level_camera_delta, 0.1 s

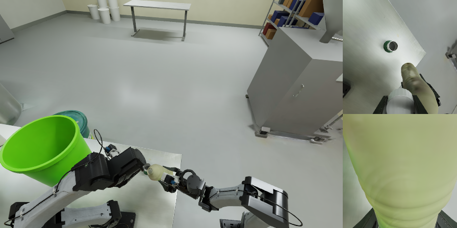R -25 730 290, -86 13 50, 41 -41 82, 64. L -139 594 259, 13 85 52, 72 -44 54, 29. Camera 884, 2 72 69, 100 -3 0

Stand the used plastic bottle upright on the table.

R493521475483482505460 L472564511487518517471
